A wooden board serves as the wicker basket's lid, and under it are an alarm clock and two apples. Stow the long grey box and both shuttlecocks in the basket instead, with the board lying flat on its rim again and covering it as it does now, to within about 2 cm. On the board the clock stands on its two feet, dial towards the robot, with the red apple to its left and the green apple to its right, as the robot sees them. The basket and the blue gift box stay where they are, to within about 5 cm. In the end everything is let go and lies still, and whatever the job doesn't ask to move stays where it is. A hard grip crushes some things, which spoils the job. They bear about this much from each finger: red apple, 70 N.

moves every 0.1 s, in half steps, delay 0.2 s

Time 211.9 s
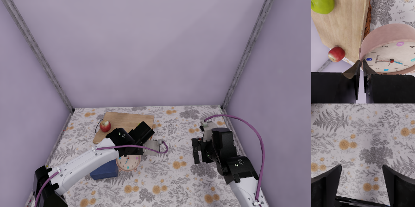C545 R551663336487569571598500518077 L467669350499583556499556417005

L462430600574492502497
L463428606576492502497
L464434612579492501497
L466436612581492499497
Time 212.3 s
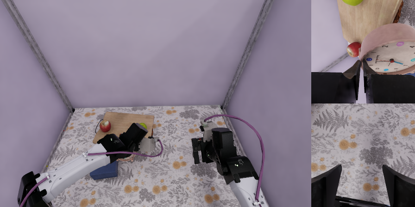C545 R551663336487569571598500518077 L462664360499567575497575433005

L466440616581490497497
L468440617581490495497
L477436592570490493497
L480450590566490493497
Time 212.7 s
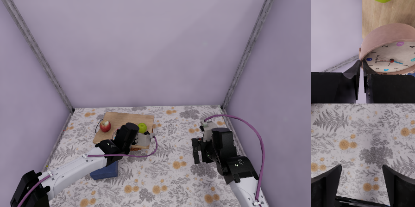C545 R551663336487569571598500518077 L457664373500545589495589455005

L480468584559492496497
L483480568549492495497
L484484544537492495497
L493478521529496494497
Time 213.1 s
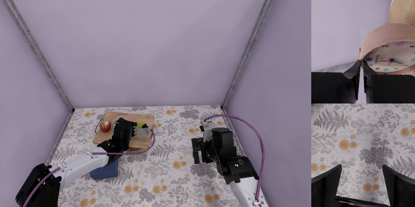C545 R551663336487569571598500518077 L454662385498525597496597475004

L501478508525496493497
L499492504521496493497
L498514502517496494497
L498530502513496496497
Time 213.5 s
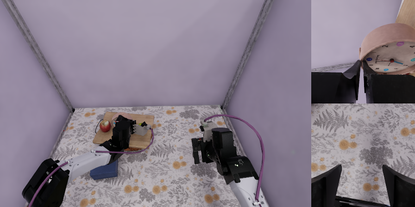C545 R551663336487569571598500518077 L454661388498519598497598481004

L498528502513496496497
L498524502513496496497
L498516502515496494497
L498510502515496494497
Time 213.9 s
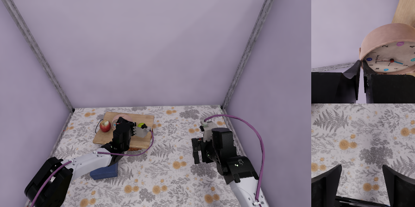C545 R551663336487569571598500518077 L453666387498519598496598481004

L497510504515496494497
L498516502513496496497
L498518502510496497497
L496522501508494497497
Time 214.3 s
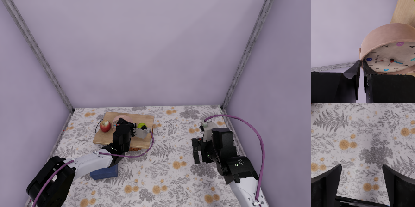C545 R551663336487569571598500518077 L453667387499516599498599484004

L496526499508494499497
L496526499506494499497
L496526499506496499497
L494526497
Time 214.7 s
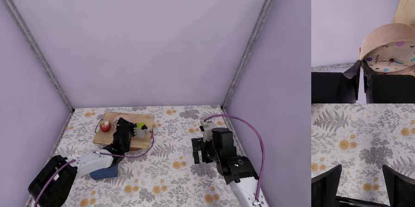C545 R551663336487569571598500518077 L454667388499514599499599486004

L494526497
L494526497
L494526497
L496524497
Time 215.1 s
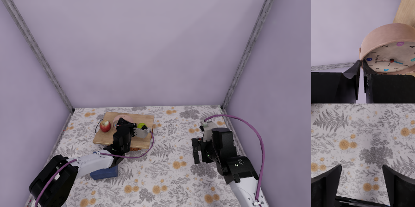C545 R551663336487569571598500518077 L454667388499513599499599487004

L496524497
L496522497
L496522497494498503497
L498522500492500503497
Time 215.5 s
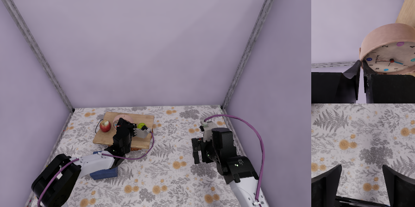C545 R551663336487569571598500518077 L453667388498509600501600491004

L498522500492500503497
L498522500492500503497
L498520500492500503497
L498520500492500503497
L498520500492500503497
L498520500494500503497
L498518500494500503497
L498516500494500503497
L498516500494500503497
L498516500494498503497
L498516500494498503497
L498516500494498503497
L498516500494500503497
L498516500494500503497
L498516500494500503497
L498516500494500503497
L498516500494500503497
L498516500494498503514
L498516502494498503505
L498516502494498503500
